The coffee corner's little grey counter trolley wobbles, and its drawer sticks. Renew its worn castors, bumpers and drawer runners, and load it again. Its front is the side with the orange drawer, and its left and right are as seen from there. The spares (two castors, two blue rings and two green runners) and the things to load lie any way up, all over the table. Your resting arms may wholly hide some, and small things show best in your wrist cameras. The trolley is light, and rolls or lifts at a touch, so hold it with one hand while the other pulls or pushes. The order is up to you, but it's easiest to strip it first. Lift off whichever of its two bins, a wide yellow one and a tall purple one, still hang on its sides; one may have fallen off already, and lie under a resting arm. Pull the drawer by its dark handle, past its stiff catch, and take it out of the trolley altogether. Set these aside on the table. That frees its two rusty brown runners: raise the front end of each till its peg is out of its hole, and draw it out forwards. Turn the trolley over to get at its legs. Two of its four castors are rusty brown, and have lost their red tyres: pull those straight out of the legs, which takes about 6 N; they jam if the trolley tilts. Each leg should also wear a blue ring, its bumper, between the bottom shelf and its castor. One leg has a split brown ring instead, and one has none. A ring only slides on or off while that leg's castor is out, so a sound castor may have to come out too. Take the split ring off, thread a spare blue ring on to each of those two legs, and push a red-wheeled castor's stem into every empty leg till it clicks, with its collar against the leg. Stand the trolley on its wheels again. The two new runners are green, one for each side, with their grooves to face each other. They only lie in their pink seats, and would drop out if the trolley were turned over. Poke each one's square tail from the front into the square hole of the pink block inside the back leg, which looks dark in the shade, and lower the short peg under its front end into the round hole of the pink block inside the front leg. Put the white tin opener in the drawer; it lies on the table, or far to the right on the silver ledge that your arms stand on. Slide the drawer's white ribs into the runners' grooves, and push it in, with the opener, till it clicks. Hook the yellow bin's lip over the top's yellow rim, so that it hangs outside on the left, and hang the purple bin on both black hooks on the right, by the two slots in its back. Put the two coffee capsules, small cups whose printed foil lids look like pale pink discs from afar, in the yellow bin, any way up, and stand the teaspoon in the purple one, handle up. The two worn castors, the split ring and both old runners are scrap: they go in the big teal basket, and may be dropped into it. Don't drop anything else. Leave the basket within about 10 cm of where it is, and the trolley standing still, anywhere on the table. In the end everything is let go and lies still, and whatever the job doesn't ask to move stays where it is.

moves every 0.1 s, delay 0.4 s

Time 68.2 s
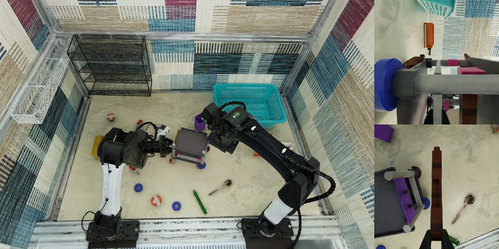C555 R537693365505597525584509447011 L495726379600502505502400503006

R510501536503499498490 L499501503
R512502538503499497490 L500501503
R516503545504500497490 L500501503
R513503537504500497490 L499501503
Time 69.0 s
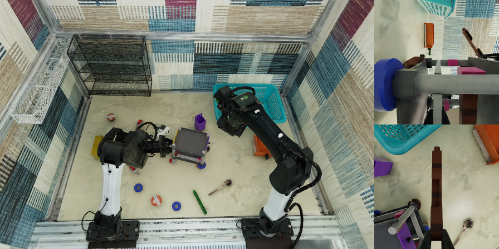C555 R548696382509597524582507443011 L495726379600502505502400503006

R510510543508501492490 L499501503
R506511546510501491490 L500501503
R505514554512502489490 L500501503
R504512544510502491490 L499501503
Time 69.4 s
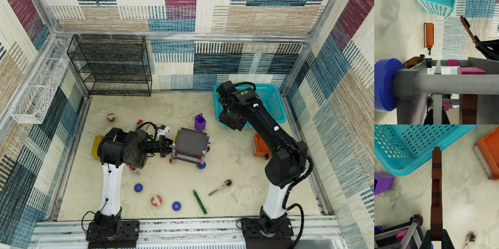C555 R551699392512596526582505443011 L495726379600502505502400503006

R505511545511502491490 L499501503
R505510548512503490490 L499501503
R504511554514503489490 L499501503
R504511546511503490490 L499501503
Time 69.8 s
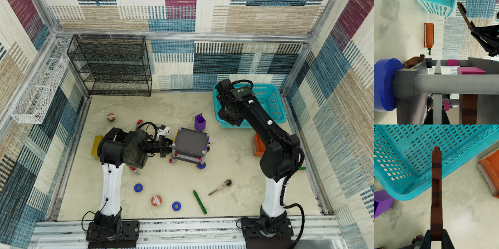C555 R551704401519593531582502443011 L495726379600502505502400503006

R505510540510502491490 L499501503
R505505536510502492490 L500501503
R505503536510502492490 L500501503
R505504533509503493490 L499501503
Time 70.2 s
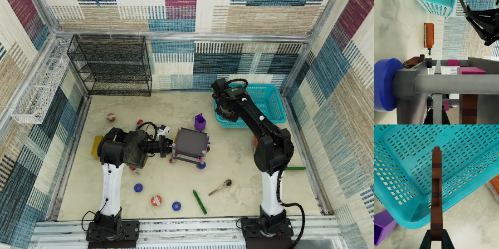C555 R551709411526589537581501441011 L495726379600502505502400503006

R505505529508503493490 L499501503
R505504525507502494490 L499501503
R505502523507502494490 L499501503
R505501523507502494490 L499501503
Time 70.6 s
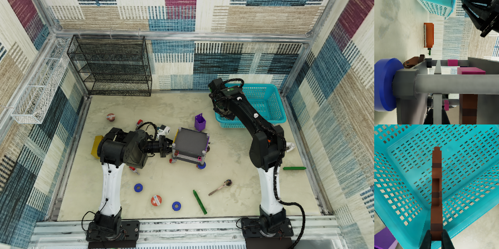C555 R551712418530586541581500441011 L495726379600502505502400503006

R505502523507502494490 L499501503
R504503523507502495490 L500501503
R504502520506502495490 L500501503
R504501517505502496490 L499501503
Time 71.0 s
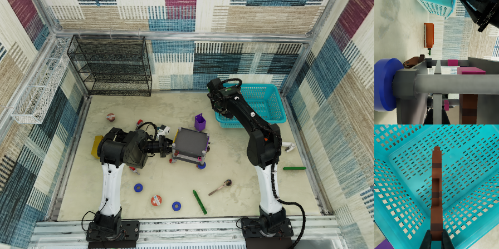C555 R552713421533584543580499440011 L495726379600502505502400503006

R504499515505502496516 L499501503
R504499514505501496516 L499501503
R504499513504501496513 L499501503
R504500513504501497500 L499501503
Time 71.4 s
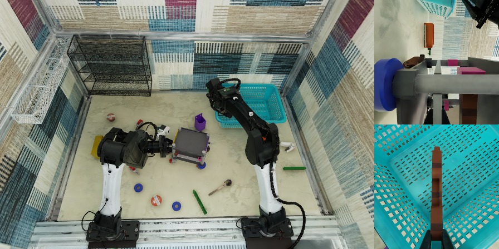C555 R552714424534583544580499440011 L495726379600502505502400503006

R504500511503501497500 L499501503
R503501507502501498500 L500501503
R502500504 L499501503
L499501503
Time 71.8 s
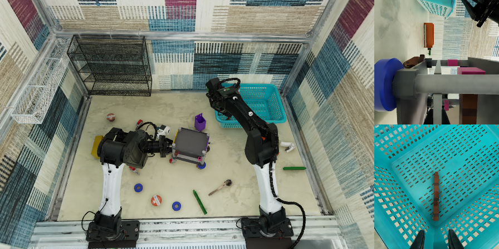C555 R552714425536582546580499440026 L495726379600502505502400503006

L499501503
L500501503
L500501503
L499501503
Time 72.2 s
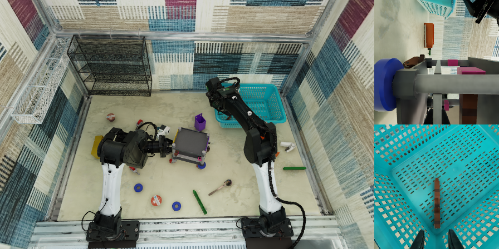C555 R553714427538580547579498439026 L495726379600502505502400503006

L499501503
L499501503
L499501503
L499501503
L499501503
L499501503
L499501503
R493495487498497501500 L500501503
R488489474496494501500 L500501503
R483484462494491501500 L499501503
R484480466496492502500 L499501503
R481472463497490504500 L499501503
R482472460496490504500 L499501503
R483475453494489503500 L499501503
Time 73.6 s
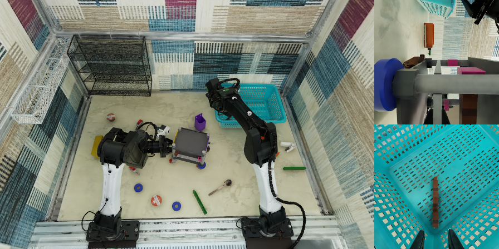C555 R553716424538581544580495441026 L495726379600502505502400503006

R480475451493488503500 L499501503
R479476449493488503500 L500501503
R481478449492488503500 L500501503
R482480447492488503500 L499501503
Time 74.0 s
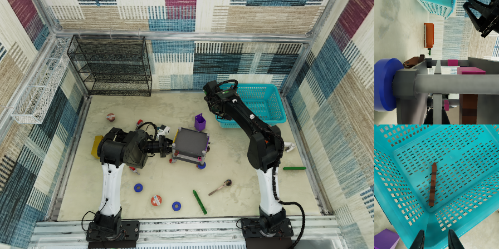C555 R548709415533583545585495447026 L495726379600502505502400503006

R483481446492488503500 L499501503
R483482446492489503500 L499501503
R483483446492489503500 L499501503
R483484446492489503500 L499501503
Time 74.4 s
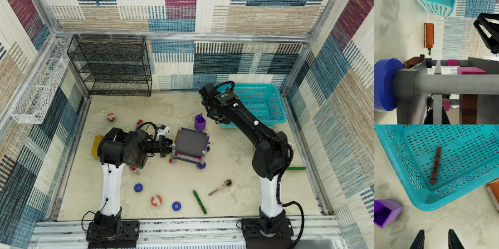C555 R542702403527585545590494457026 L495726379600502505502400503006

R484486446492490502500 L499501503
R483487446493490502500 L500501503
R482488446494491503500 L499501503
R482489447494492503500 L499501503
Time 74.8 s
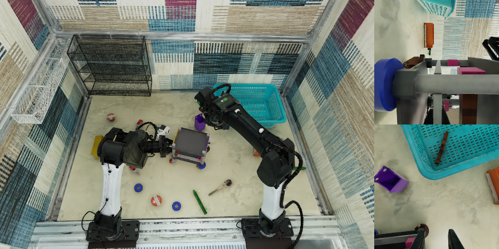C555 R535696390520588544595495468026 L495726379600502505502400503006

R480492449496494503500 L499501503
R479495451497495502500 L500501503
R478497453497495502500 L500501502
R477502458500498502500 L499501503
